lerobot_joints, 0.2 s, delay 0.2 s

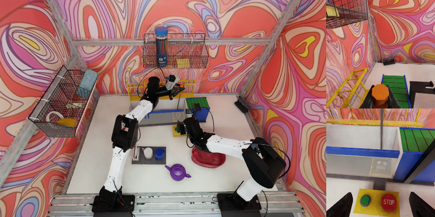R joints 40 96 51 14 27 16, 398 -69 147, 88 14 -46, 16 -99 0, 79. L joints -22 137 117 21 54 6, 544 -55 281, 25 -97 1, -96 -25 -12, 17. Camera -118 65 891, 64 -1 -77, -1 -100 0
{"right_j1.pos": 40.3, "right_j2.pos": 95.8, "right_j3.pos": 51.3, "right_j4.pos": 13.6, "right_j5.pos": 26.9, "right_j6.pos": 15.7, "right_grip.pos": 86, "left_j1.pos": -21.9, "left_j2.pos": 136.6, "left_j3.pos": 116.6, "left_j4.pos": 21.3, "left_j5.pos": 53.9, "left_j6.pos": 6.4, "left_grip.pos": 19}

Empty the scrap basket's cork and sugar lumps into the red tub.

{"right_j1.pos": 40.3, "right_j2.pos": 95.8, "right_j3.pos": 51.3, "right_j4.pos": 13.6, "right_j5.pos": 26.9, "right_j6.pos": 15.7, "right_grip.pos": 87, "left_j1.pos": -21.9, "left_j2.pos": 136.6, "left_j3.pos": 115.5, "left_j4.pos": 21.4, "left_j5.pos": 53.5, "left_j6.pos": 2.6, "left_grip.pos": 0}
